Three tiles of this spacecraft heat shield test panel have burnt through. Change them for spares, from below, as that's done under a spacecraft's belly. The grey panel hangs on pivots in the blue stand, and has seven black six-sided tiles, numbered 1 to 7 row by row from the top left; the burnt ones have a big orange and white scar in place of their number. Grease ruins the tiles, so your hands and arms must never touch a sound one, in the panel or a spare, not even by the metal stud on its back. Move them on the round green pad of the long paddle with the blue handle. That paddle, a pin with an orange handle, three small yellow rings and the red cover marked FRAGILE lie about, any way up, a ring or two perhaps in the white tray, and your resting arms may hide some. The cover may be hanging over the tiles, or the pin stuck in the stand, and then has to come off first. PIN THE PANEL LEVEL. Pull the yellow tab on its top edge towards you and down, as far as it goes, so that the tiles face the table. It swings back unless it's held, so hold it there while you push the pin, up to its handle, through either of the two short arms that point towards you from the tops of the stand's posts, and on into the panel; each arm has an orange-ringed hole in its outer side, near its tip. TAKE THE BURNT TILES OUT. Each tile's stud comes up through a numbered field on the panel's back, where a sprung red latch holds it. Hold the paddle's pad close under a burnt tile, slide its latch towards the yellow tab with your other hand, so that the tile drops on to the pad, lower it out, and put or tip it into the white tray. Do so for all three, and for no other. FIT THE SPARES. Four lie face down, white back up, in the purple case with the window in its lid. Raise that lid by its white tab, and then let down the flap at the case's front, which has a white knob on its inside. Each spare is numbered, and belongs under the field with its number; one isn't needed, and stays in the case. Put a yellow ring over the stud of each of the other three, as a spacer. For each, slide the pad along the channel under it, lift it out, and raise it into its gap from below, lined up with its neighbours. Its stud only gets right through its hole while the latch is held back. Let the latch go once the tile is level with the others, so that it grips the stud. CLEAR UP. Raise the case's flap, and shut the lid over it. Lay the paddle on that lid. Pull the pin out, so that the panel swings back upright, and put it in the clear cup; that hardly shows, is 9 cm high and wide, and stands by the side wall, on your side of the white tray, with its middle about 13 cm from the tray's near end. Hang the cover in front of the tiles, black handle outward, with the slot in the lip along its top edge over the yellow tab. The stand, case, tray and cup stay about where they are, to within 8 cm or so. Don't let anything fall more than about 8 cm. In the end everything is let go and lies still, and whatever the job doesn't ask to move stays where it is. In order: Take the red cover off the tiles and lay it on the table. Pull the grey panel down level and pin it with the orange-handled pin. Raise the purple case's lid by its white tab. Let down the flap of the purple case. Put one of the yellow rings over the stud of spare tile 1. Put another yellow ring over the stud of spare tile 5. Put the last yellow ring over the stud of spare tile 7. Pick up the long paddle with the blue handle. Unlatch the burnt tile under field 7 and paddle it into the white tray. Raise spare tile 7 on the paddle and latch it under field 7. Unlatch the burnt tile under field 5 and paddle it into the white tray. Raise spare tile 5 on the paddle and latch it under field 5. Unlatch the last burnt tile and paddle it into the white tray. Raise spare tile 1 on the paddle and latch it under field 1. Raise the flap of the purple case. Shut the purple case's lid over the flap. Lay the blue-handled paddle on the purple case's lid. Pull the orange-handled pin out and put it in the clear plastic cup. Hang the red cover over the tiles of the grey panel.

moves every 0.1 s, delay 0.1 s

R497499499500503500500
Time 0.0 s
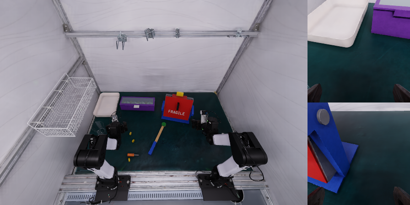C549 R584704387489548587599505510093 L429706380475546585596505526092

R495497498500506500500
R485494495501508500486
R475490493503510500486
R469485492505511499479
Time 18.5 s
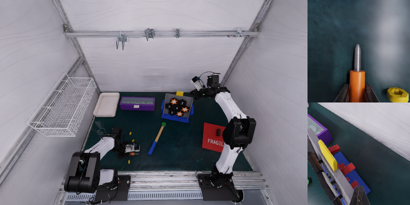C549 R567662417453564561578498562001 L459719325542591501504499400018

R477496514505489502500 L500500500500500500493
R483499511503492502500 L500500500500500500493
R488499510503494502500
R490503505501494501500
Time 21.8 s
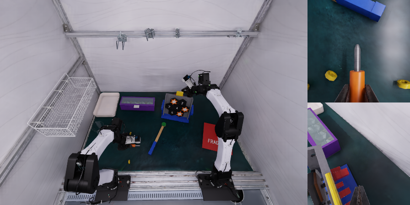C549 R553665425442560556567496574001 L462705335544590506501506400017

R493507507500501501500 L516489540506503496490
R494505501 L517488543507503496490
R494504495 L518488543507503496490
R493502490 L518488542507503496490
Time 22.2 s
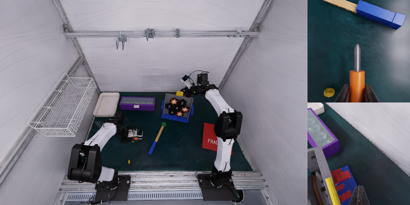C549 R552665425442559556567496574001 L466701346546588510498512401017

R492496482 L519489542507503496490
R490484476 L519490542507503496490
R490480472 L520491542507503496490
R488480469 L520491543507503496490
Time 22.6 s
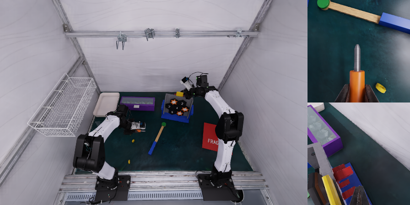C549 R551666421444561556568497573001 L471696359549586514494519402017

R487482468502500502500 L520491543508503496490
R486484467 L520491543508503496490
R485487468502500503500 L521491543508503496490
R485490469502500503500 L522492544508503496490
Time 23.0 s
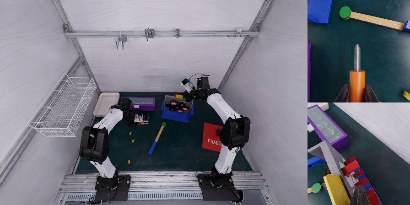C549 R550663412445562556569496572001 L476692372551584519492526404017

R484493469502499503500 L522493543509503496490
R484498469502499503500 L522493543509503496490
R483503469501498503500 L522493544509503496490
R483506470501498503500 L522493545509503496490
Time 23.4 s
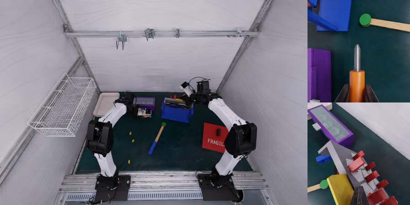C549 R547662403446560558570494571001 L482689385554581524490535407017

R484513470500498503500 L523494544510503496490
R484519469500498504500 L523495544510503496490
R486519474499499503500 L520497536508503496490
R487522477499499503500 L521499528506503497490
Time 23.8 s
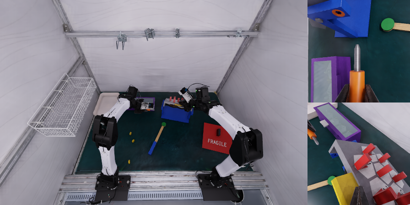C549 R544666394444559558569493573000 L488685398557577530489543410017

R492524482 L521501520505503497490
R496526485 L521502515504504498490
R497525488497501500500 L520504510503504498490
R498523491 L518506507502503498490
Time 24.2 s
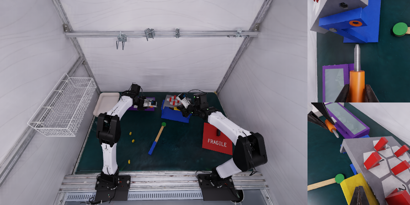C549 R541671388442557557567494574000 L493684403559574531487547413017

R499521492 L516507505501503499490
R500518493 L513507505
R501516494497501500500 L509507506
R502514495497501500500 L506508505
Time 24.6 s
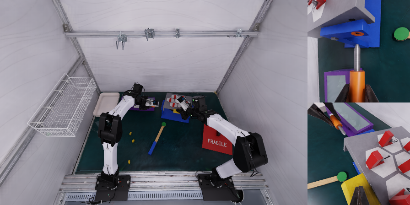C549 R540675386441558557566495575000 L496684403560574530485548414017

R502515495497501499500 L505508506
R502517494497501499500 L505508506
R502518493496501499500 L505507505
R502516494497501499500 L504503504
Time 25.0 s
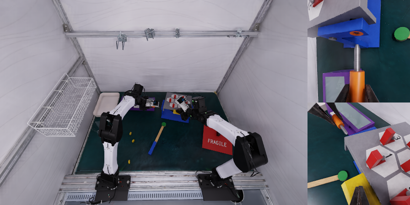C549 R539677385441558556566495575000 L496685404560574530485547413017

R502513495497501499500 L503499503
R502511496497501499500 L501498502
R502510496
R502510496
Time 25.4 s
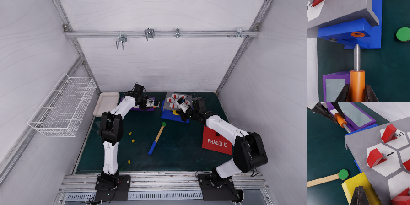C549 R539678385441559555566496575000 L497686404561573530484548414017

R502510496
R502509497
R502506498
R502503499
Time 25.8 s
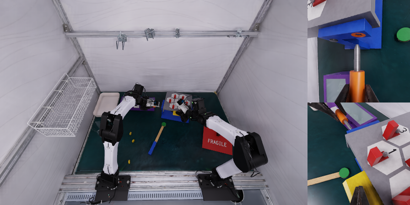C549 R539680384441560555566496575000 L497686405561573530484549414017

R502503500
R502503500
R502503500
R502503499
R502503499
R501503499
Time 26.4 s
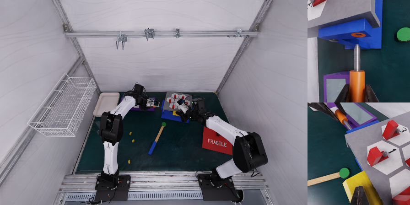C549 R539680384441559555566497575000 L497686405561573530484549414017

R501503499
R501503499
R501503499
R501503499
R501502499 L502500499
R501502499 L505500498500501500490
R501502499 L507500498
R501502499 L509500498500502500490
R501503499 L511500498
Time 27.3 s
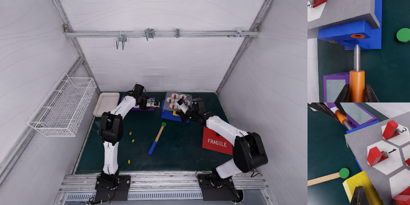C549 R539680384441559555566497575000 L498686404561573530484549414017

R501502499 L510502498500502500490
R501502499 L507503497
R501502499 L504503498
R501502499 L502502499
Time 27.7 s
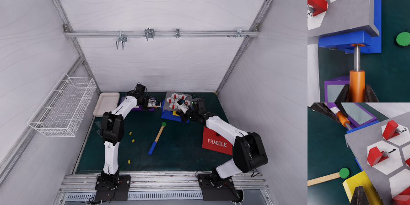C549 R539680384441559555566497575000 L501685404562573529482549415017

R501502499 L501502500
R500502499 L501502500
L502502500
hold
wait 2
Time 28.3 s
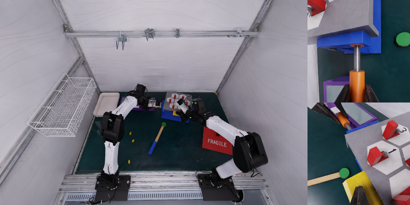C549 R539680384441559555566497575000 L501686404562573529482549415017

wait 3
L503501499
L506501499500501500490
L510501499500502500490
L514501498500503500490
L511502499
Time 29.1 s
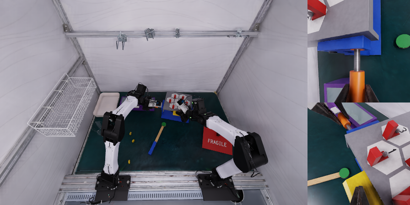C549 R539680384441559555566497575000 L503685404562573528481549415017

L510502499
L507502500501501500490
L507502500
L507502500
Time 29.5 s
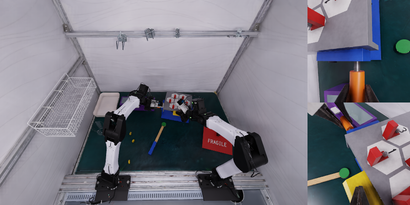C549 R539680384441559555566497575000 L506685403563573527479549415017

L509502500501502500490
L508502500
L506502500
L504502500
